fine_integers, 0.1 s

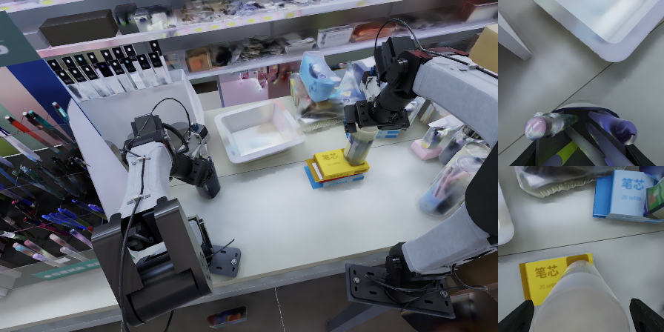R 342 -159 173, 40 9 -91, 20 -98 0, 92. L 204 270 105, 53 -18 -83, -31 -95 1, 64. Camera -180 19 630, 61 18 -77, 17 -98 -9
34237,-15914,17254,-30127,-3096,-6438,9220,20409,27042,10509,28783,-4568,8730,6441

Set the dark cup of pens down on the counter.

34239,-15916,17274,-30115,-3092,-6449,8818,20409,27033,10479,28786,-4577,8704,5368
